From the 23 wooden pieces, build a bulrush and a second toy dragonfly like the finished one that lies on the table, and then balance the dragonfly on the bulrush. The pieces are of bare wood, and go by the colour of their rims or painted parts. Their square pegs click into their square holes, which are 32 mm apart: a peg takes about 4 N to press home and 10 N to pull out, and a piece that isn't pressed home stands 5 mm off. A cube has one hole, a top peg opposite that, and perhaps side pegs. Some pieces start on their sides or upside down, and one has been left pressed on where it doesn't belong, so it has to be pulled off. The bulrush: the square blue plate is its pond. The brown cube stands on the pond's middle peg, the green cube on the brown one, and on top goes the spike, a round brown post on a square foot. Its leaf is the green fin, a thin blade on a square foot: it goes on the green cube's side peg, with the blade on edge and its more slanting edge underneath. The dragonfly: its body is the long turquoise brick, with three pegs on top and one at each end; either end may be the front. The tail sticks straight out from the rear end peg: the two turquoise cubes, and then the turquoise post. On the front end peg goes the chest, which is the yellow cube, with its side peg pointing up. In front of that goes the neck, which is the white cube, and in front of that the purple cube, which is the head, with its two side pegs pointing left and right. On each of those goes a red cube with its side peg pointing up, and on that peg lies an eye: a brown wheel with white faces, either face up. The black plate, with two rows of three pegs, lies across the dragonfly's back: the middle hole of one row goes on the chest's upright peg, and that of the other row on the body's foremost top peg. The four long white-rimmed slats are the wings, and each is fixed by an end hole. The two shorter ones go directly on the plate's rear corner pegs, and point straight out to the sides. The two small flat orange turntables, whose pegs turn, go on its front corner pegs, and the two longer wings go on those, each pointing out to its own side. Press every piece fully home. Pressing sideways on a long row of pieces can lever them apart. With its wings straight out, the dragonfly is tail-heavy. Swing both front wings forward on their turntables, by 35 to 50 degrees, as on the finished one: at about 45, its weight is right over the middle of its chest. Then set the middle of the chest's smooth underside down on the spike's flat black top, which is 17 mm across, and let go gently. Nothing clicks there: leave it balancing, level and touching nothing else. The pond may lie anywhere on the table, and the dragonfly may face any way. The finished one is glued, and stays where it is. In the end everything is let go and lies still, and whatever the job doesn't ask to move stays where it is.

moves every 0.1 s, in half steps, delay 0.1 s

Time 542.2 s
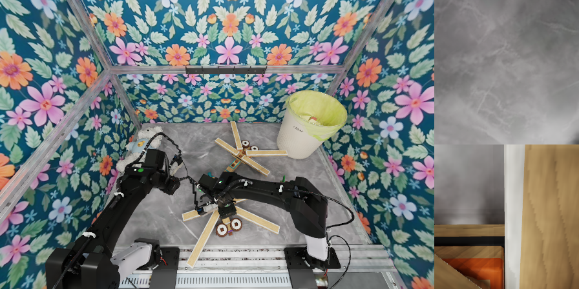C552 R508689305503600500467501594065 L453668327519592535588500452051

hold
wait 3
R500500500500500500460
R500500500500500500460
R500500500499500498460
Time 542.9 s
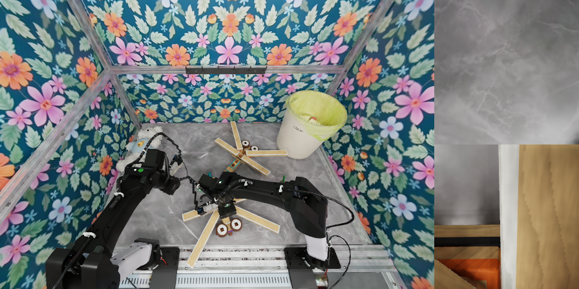C552 R508689305503600501467500594063 L453668327519592535588500452051

R500500500499500498460
R500500500499500498460
hold
hold
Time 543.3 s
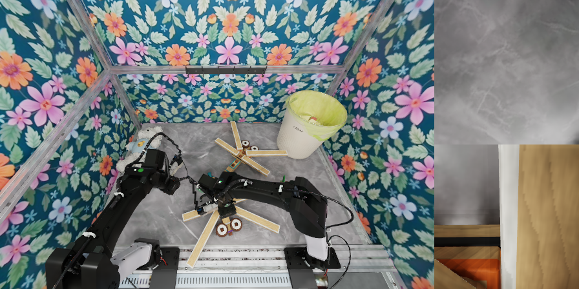C552 R508689305503600500467501594063 L453668327519592535588500452051

R504500499
R507500495
R511484494499500496490
R514468493498498494490
R527444497498496494490
R537420504497494499490
R560408515499492503490
R582394522500490506490
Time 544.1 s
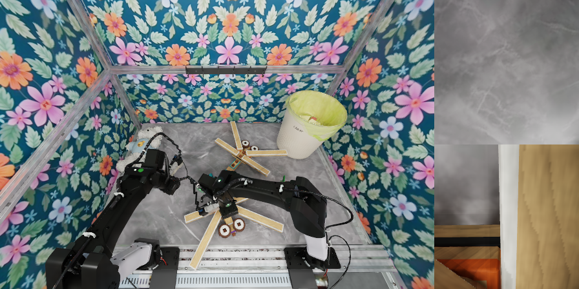C552 R511686304508600497465505593063 L453668327519592535588500452051

R598384538503492508490
R610388548504492505490
R605404557503490503490
R590416558501484502490
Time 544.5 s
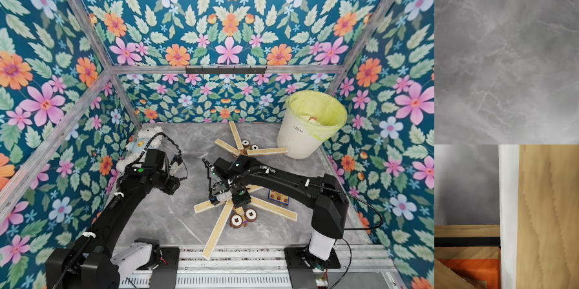C552 R524673312505600497464505593063 L453668327519592535588500452051

R583418556501482504490
R579410557505482509490
R588412546505482509490
R600412533503482508490
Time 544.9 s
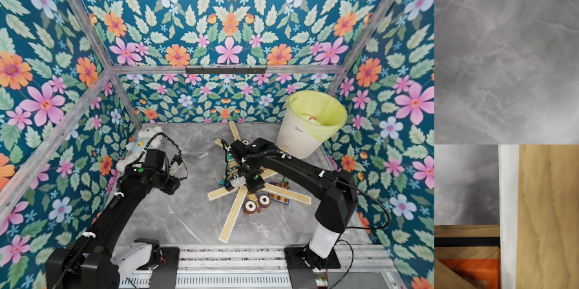C552 R537667324506600495462507592063 L453668327519592535588500452051

R605410521503482508490
R606408514505482509490
R604412506505482509490
R605414504506482511490
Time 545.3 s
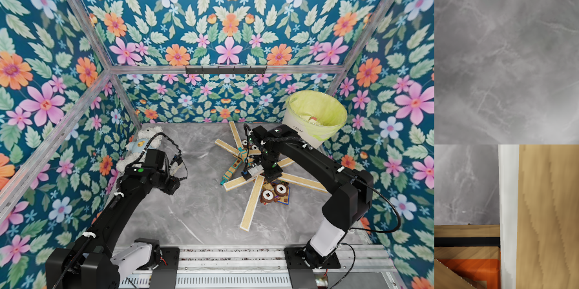C552 R552660331506600495460507591063 L453668327519592535588500452051

R603416502510482509490
R603420504512484511490
R600434501513492508490
R597446500513500508490
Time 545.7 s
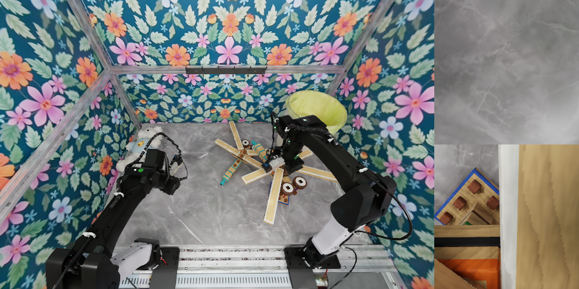C552 R572652336503600496458505591063 L453668327519592535588500452051

R544474487510496505490
R492498477508492506490
R464512470506488504490
R465516474506490504490
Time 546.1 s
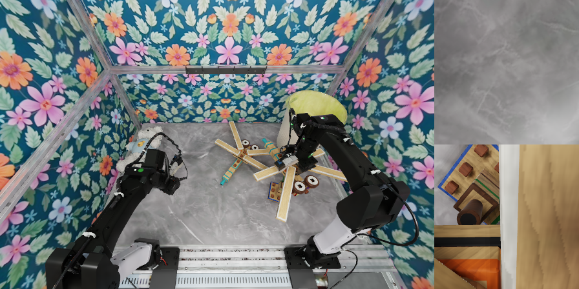C552 R580652335502600496460504591063 L453668327519592535588500452051

R484504484508496506490
R494494489510500505490
R497484491512500504490
R497478491512500504490
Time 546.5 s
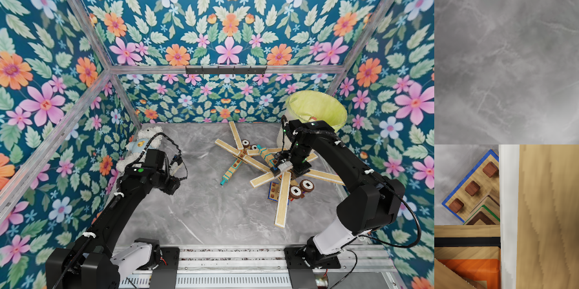C552 R578657333502600494456507590063 L453668327519592535588500452051

R497476491510500505490
R497476491510500505490
R497476491510500505490
R497476491510500505490
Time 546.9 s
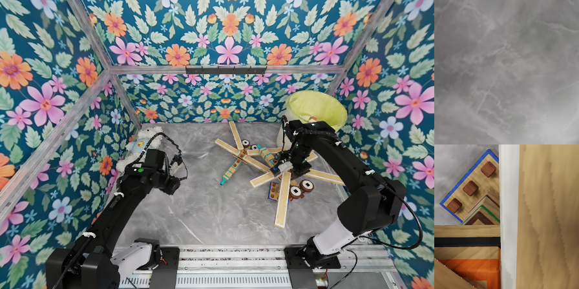C552 R578657333502600495456505590063 L453668327519592535588500452051

R497478491508500504490
R497486492
R499498496
R499504496
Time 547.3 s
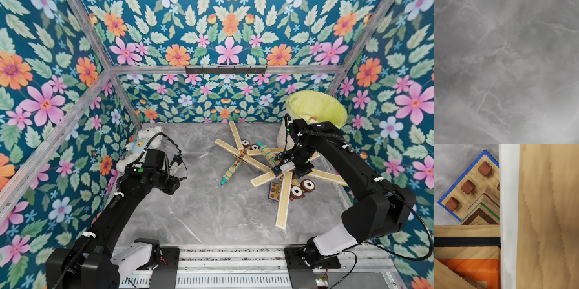C552 R577654333500600500456500590063 L453668327519592535588500452051

R499504498
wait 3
R502504499
R504506499501502497490
R506510498
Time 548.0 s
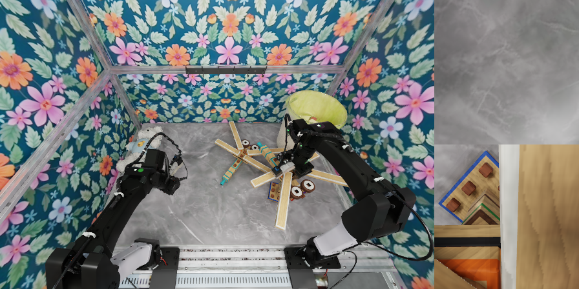C552 R577654332500600499456501590063 L453668327519592535588500452051

R508510497
R507504502
R506498504506500498490
R506494506508500497490
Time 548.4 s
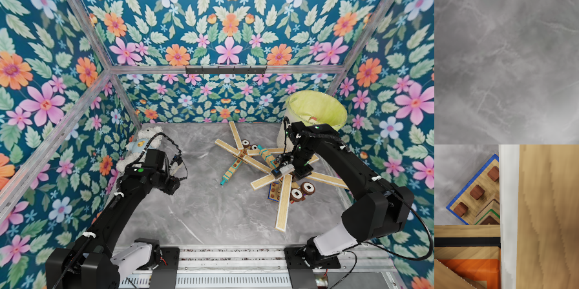C552 R578656331501600496457504590063 L453668327519592535588500452051

R506494506508500499490
R506494506508500499490
R506492506508500497490
R506492506506500498490
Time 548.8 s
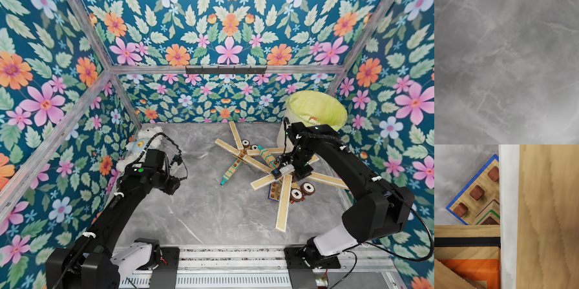C552 R578657331501600497457503590063 L453668327519592535588500452051

R506492506506500498490
R505494507
R504496505
R501498504
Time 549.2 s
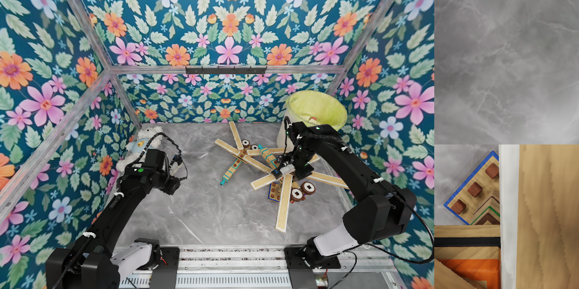C552 R578656331501600498457502590063 L453668327519592535588500452051

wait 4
R501500502
R499504503
R499506503
R498510501
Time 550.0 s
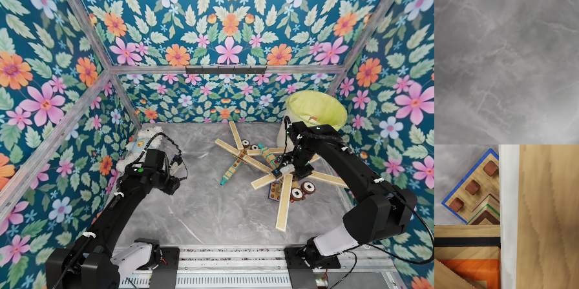C552 R578656331502600499457501590063 L453668327519592535588500452051

R500512500
R501516497496500499490
R501518496
R501518496494500500490
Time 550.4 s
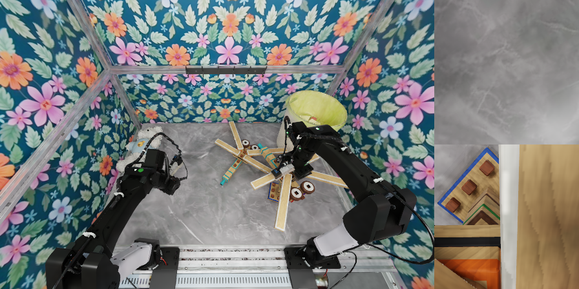C552 R578656332501600500457501590063 L453668327519592535588500452051

R500518494494500500490
R501516496494500500490
R500514494494500500490
R500514494494500500490
R500514494494500500490
R500514494494500500490
R500514494494500500490
R500514494494500500490
R500514494494500500490
R500514494494500500490
R500514494494500500490
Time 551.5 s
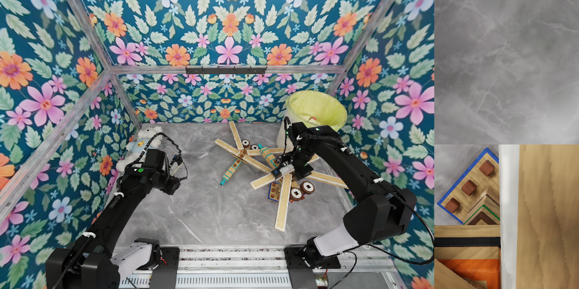C552 R578657332501600500457500590063 L453668327519592535588500452051

R499514496494500500490
R499514496494500500490
R499514496494500500490
R499514496494500500514
R499514496494500500507
R501514496494500500506
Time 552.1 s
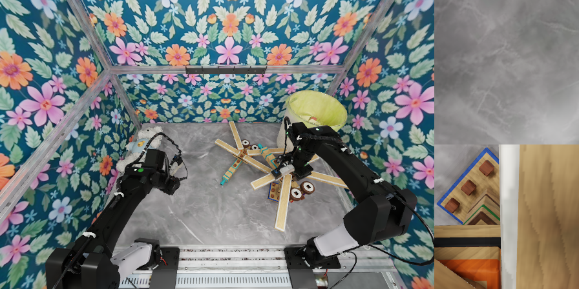C552 R578657331501600500457501590068 L453668327519592535588500452051

R499504503
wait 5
R499498498
R501498496497500499500
R501486496
R502474493500500500500
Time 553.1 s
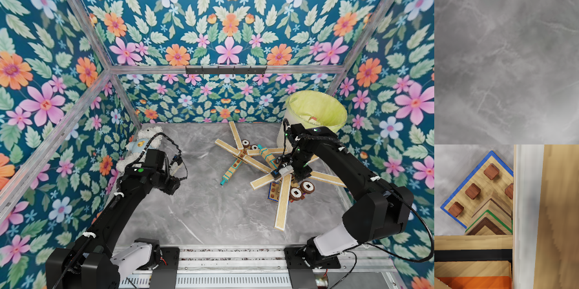C552 R578659331501600497457503590070 L453668327519592535588500452051

R502470493
R502470493
R502468495
R504466492
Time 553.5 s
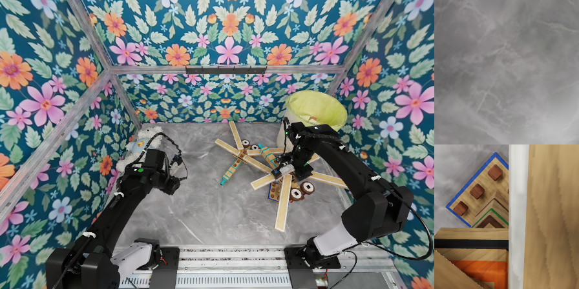C552 R578657331501600496457504590070 L453668327519592535588500452051

R504458492
R504456492501500497500
R503454497504500499500
R502458506
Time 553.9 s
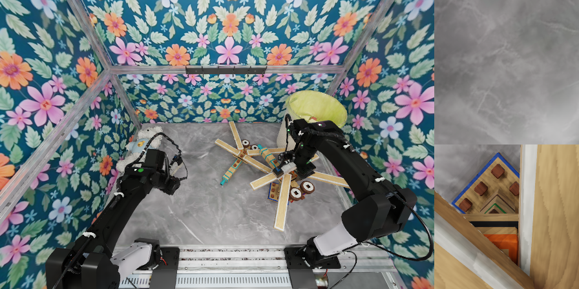C552 R578651330501600496457504590070 L453668327519592535588500452051

R501470508506500498500
R501478510506500500500
R503486508506500498500
R502488506506500498500
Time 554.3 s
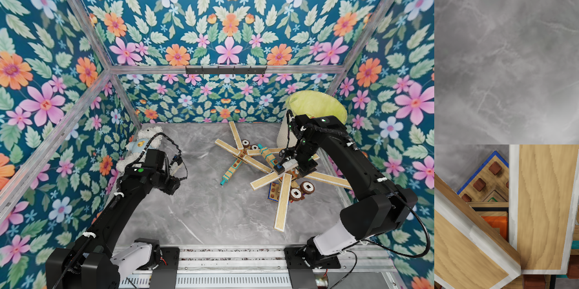C552 R578648331501600497457503590070 L453668327519592535588500452051

R503490508506500500500
R502490506506500500500
R503490508506500500500
R500490506506500500500
R500490506506500500500
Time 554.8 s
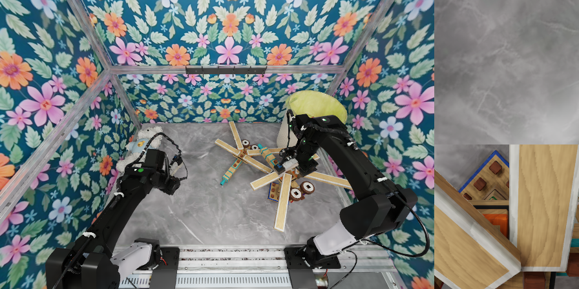C552 R578647331501600497457503590070 L453668327519592535588500452051

R501494504
R501494504
R501494504
R501496504
R501496504
R501496502
R501496502
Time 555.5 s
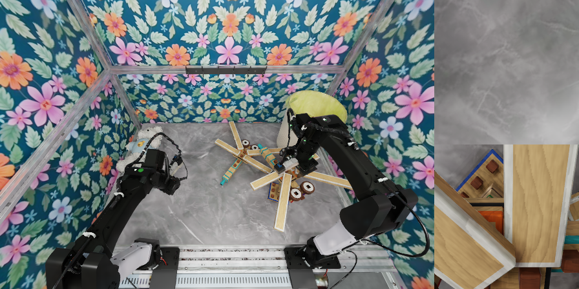C552 R578647332501600498457502590070 L453668327519592535588500452051

hold
hold
hold
hold
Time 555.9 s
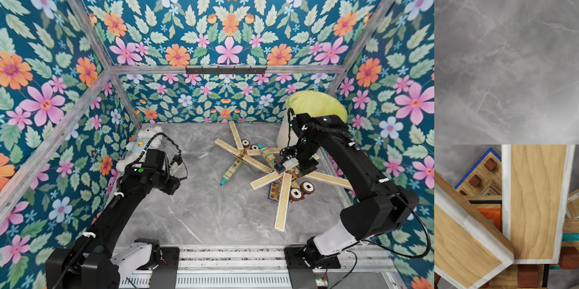C552 R578646332501600499457501590070 L453668327519592535588500452051

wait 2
R500484500511500502500
R500468500523500505500
R501448496541500509500
R502440489553498511500
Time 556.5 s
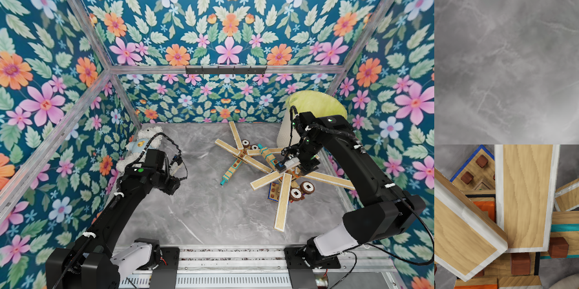C552 R578643332499600508457493590070 L453668327519592535588500452051

R504446480551498512500
R505454479546498511500
R502466487535498509500
R500476494526498508500
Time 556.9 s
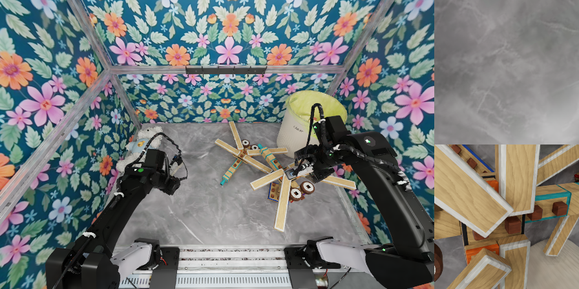C552 R580632326494594535457466584070 L453668327519592535588500452051

R497486503517498507500
R496496508510498505500
R493504511
R491508512
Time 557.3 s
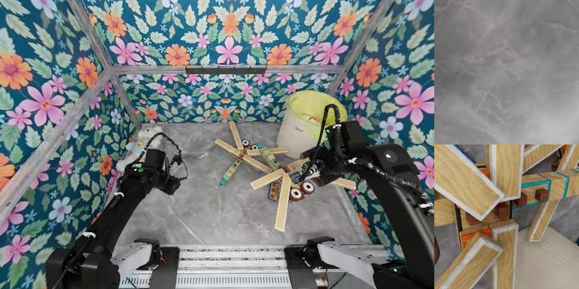C552 R580627324492589545458457580070 L453668327519592535588500452051

R493512511
R493512511
R493512511
R493512511
R493510511
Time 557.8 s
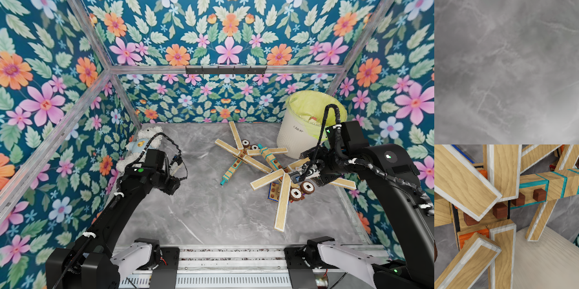C552 R580627324492589545458456579070 L453668327519592535588500452051

R494506508
R498504505
R499504503
R501504502
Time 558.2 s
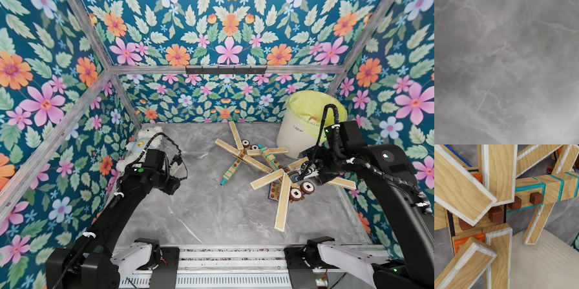C552 R579628325491589545458455579070 L453668327519592535588500452051

hold
hold
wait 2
L516500509496496501500
L533502520492492501500
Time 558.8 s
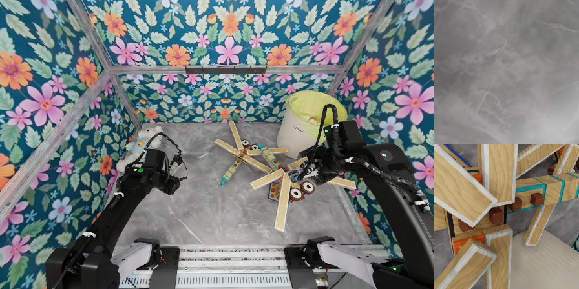C552 R579628325491589545458456579070 L453668327519592535588500452051

L566500532484494503500
L591494542480496505500
L616494540472500512500
L625500530464502517500
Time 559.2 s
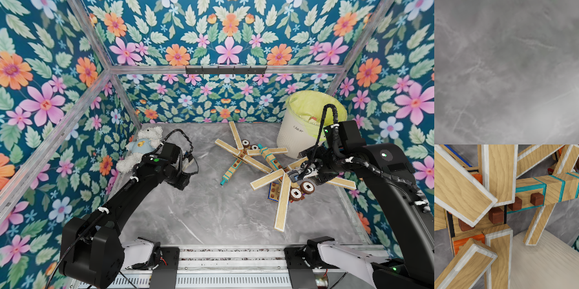C552 R579628325491589545458456579070 L465670332518595525587497450051

L629510525462506524500
L626516522461506528500
L621522525468506530500
L620524528476506528500
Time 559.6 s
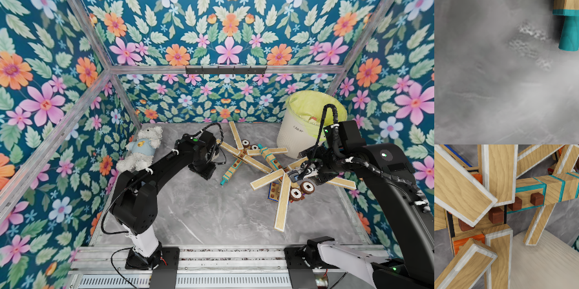C552 R579628325491589545458456579070 L490672340511599507582495444051

L605526529486504522500
L592528527493504515500
L553534513494502513500
L527540503494500513500
